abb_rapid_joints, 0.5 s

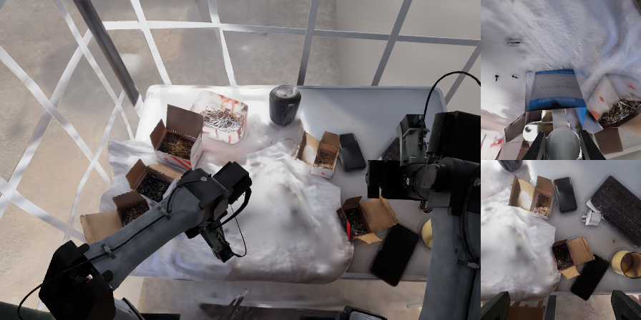R joints -14 77 97 -84 -5 -11, 272 -301 303, 45 -2 -89, -2 -100 1, 92. L joints -42 94 74 -73 -19 100, 244 106 124, 18 28 -95, -62 78 11, 31. Camera -6 -19 903, 47 2 -88, 2 -100 -2
T_ROB_R: MoveAbsJ [-13.9,76.6,97.0,-83.8,-5.2,-11.4], vmax, fine, tool0;
T_ROB_R: g_MoveTo 92.2;
T_ROB_L: MoveAbsJ [-41.8,94.3,74.3,-73.3,-19.0,100.4], vmax, fine, tool0;
T_ROB_L: g_MoveTo 31.5;

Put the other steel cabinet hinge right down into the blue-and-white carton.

T_ROB_L: MoveAbsJ [-42.6,93.7,73.3,-72.7,-20.7,99.5], vmax, fine, tool0;
T_ROB_L: g_MoveTo 0.0;
